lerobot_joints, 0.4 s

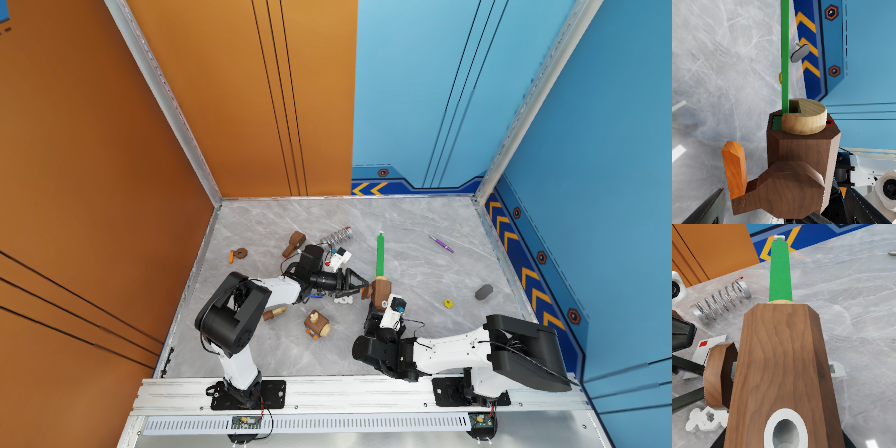R joints 77 88 32 0 66 73, 212 -72 84, 94 1 -33, -10 -95 -29, 53. L joints -30 102 45 23 58 -49, 270 -15 102, -5 -95 -30, -20 -28 94, 73. Camera -113 53 892, 63 0 -78, -1 -100 -2
{"right_j1.pos": 77.2, "right_j2.pos": 87.9, "right_j3.pos": 32.0, "right_j4.pos": -0.2, "right_j5.pos": 66.3, "right_j6.pos": 73.1, "right_grip.pos": 56, "left_j1.pos": -30.0, "left_j2.pos": 102.3, "left_j3.pos": 45.0, "left_j4.pos": 22.9, "left_j5.pos": 58.4, "left_j6.pos": -49.4, "left_grip.pos": 78}

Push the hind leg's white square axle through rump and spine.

{"right_j1.pos": 77.3, "right_j2.pos": 88.1, "right_j3.pos": 32.6, "right_j4.pos": -0.7, "right_j5.pos": 66.4, "right_j6.pos": 73.8, "right_grip.pos": 13, "left_j1.pos": -29.7, "left_j2.pos": 100.8, "left_j3.pos": 45.0, "left_j4.pos": 19.5, "left_j5.pos": 58.8, "left_j6.pos": -47.7, "left_grip.pos": 78}
